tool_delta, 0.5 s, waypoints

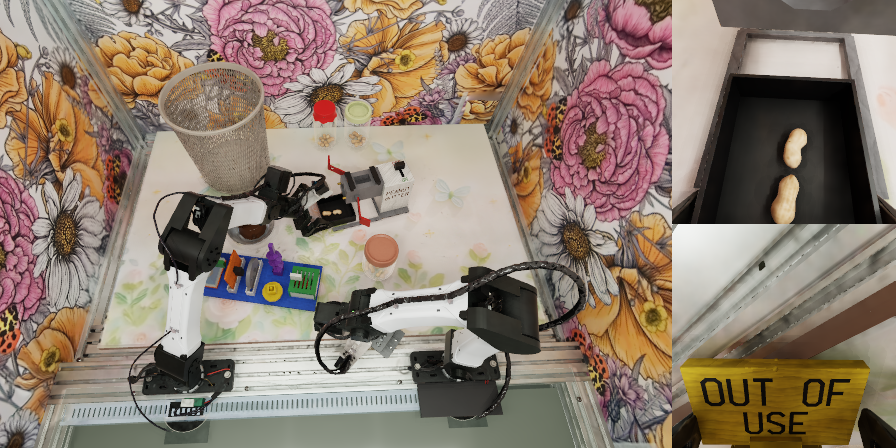R 92 909 251, 18 95 24, -78 -1 63, 95. L -35 921 582, 76 60 25, 31 -1 -95, 95. Camera 937, 0 86 51, 100 0 0

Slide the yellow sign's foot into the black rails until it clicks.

R499496506500499500501 L512501502498503505501
